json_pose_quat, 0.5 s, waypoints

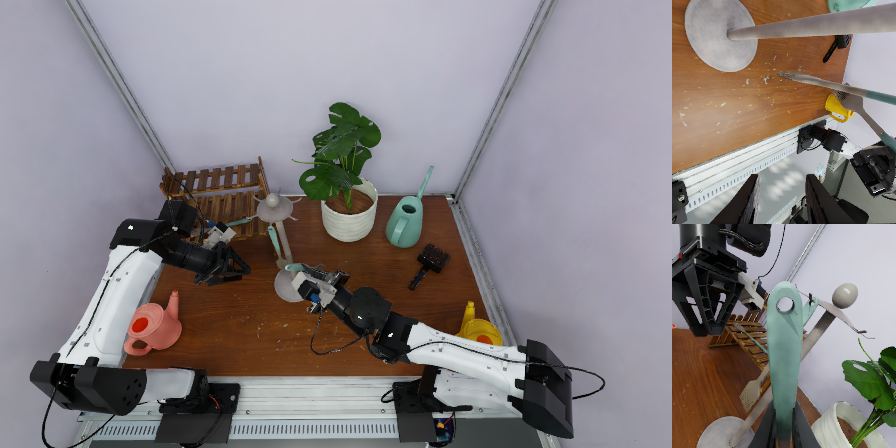R 212 14 322, 68 73 4, 60 -59 53, 12. L 227 171 282, 8 -68 -73, 7 -73 68, 34. Camera -108 -62 892, 62 0 -78, -1 -100 -1
{"right": {"position": [0.212, 0.014, 0.322], "rotation": [0.093, -0.533, -0.442, -0.716], "gripper": 0.012}, "left": {"position": [0.227, 0.171, 0.282], "rotation": [0.365, 0.929, 0.048, 0.023], "gripper": 0.034}}

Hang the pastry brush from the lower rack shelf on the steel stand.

{"right": {"position": [0.241, -0.017, 0.338], "rotation": [0.202, -0.683, -0.432, -0.553], "gripper": 0.000}, "left": {"position": [0.290, 0.216, 0.250], "rotation": [0.254, 0.950, -0.147, 0.103]}}
